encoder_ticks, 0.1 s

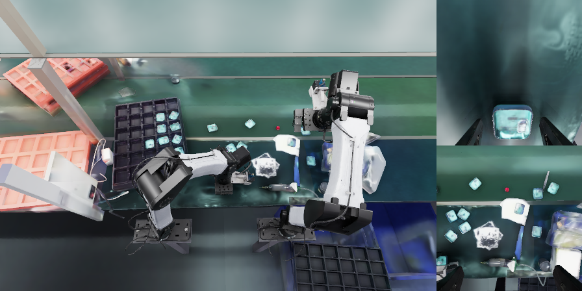R joints -12 78 96 -84 -6 -11, 277 -273 305, 44 1 -90, 0 -100 -1, 95. L joints -53 99 55 -45 0 35, 170 2 19, 1 -1 -100, -100 -2 -1, 61. Camera -150 35 929, 49 -2 -87, -1 -100 1
1906,2930,3145,1098,1985,1922,95,1441,3179,2678,1533,2047,2451,61

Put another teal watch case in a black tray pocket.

1906,2930,3145,1098,1985,1922,95,1441,3189,2679,1534,2048,2453,61
